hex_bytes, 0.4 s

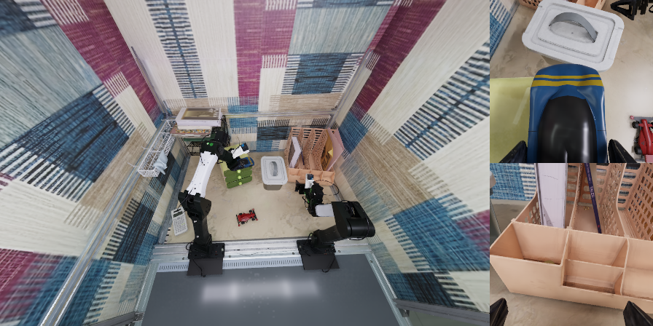R 383 827 501, 4 32 95, 100 -4 -3, 91. L -41 622 508, 60 77 24, 32 4 -95, 65. Camera 925, -2 78 63, 100 2 0

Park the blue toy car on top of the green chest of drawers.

80080080080080080000080C5B486A95784462C554
